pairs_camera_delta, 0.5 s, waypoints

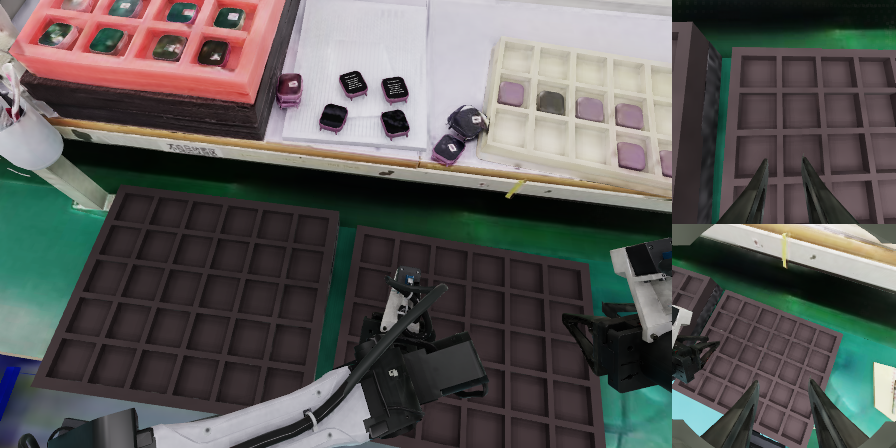R 310 112 443, -12 -18 98, 98 -18 9, 50. L 95 157 595, 15 -17 97, 98 16 -12, 32. Camera 699, 0 -40 -92

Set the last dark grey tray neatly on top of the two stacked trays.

R: rotation rx=+0.1 ry=-0.1 rz=+0.0 grip=+1 | L: position x=-4 y=+11 z=+23 rotation rx=+1.1 ry=-3.0 rz=+0.7 grip=+1
